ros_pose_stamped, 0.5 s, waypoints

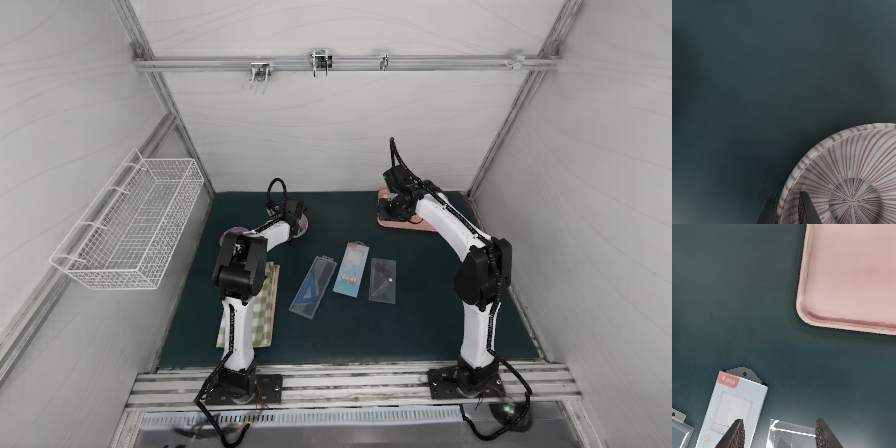R 476 -128 181, 48 10 -87, 0 -99 -12, 41. L 521 251 47, 57 31 -76, 57 -82 9, 12. Camera -136 63 877, 64 -2 -77, -2 -100 0
right_pose: {position: {x: 0.4757, y: -0.1281, z: 0.1806}, orientation: {x: -0.967, y: 0.016, z: -0.248, w: 0.057}}
right_gripper: {position: 0.0406}
left_pose: {position: {x: 0.5209, y: 0.2507, z: 0.0471}, orientation: {x: -0.891, y: -0.293, z: -0.342, w: 0.064}}
left_gripper: {position: 0.0124}

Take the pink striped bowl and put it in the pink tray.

right_pose: {position: {x: 0.4751, y: -0.1296, z: 0.1800}, orientation: {x: -0.968, y: 0.017, z: -0.246, w: 0.056}}
right_gripper: {position: 0.0417}
left_pose: {position: {x: 0.5180, y: 0.2405, z: 0.0945}, orientation: {x: -0.897, y: -0.281, z: -0.334, w: 0.065}}
left_gripper: {position: 0.0000}
